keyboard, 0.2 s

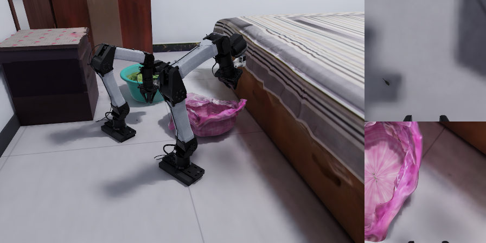R 218 473 1122, 32 88 36, 73 1 -68, 23. L -185 675 1396, 0 100 -3, 86 -2 -51, 24. Camera 797, 0 50 87, 100 0 0

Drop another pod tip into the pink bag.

L> a19 f22 s1 q1 j1
